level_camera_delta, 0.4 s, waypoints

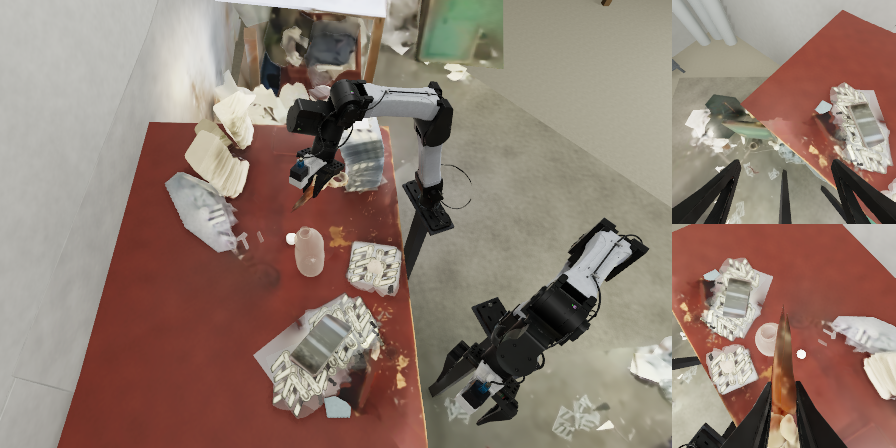R -63 786 576, -31 84 -45, -85 -2 53, 25. L 234 801 108, -53 72 -45, -65 1 76, 94. Camera 1079, 0 85 52, 100 0 0

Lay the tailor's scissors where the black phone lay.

R429519625499528505475 L500500500500500500501
